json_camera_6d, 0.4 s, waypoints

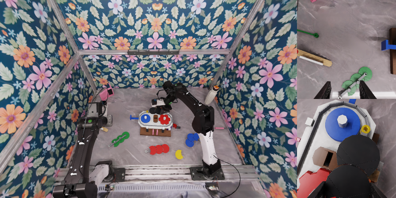R 83 84 897, -49 65 58, -24 -74 63, 59. L -258 131 762, -1 9 100, 100 -1 1, 41. Camera 883, 0 -64 -77
{"right": {"position": [0.083, 0.084, 0.897], "rotation": [-0.839, -0.165, -0.518, -0.239, -0.743, 0.625], "gripper": 0.059}, "left": {"position": [-0.258, 0.131, 0.762], "rotation": [-0.009, -0.996, 0.088, 1.000, -0.008, 0.007], "gripper": 0.041}}

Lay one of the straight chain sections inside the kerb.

{"right": {"position": [0.083, 0.092, 0.906], "rotation": [-0.841, -0.166, -0.515, -0.238, -0.742, 0.627], "gripper": 0.052}, "left": {"position": [-0.256, 0.130, 0.761], "rotation": [-0.007, -0.997, 0.083, 1.000, -0.007, 0.000], "gripper": 0.042}}
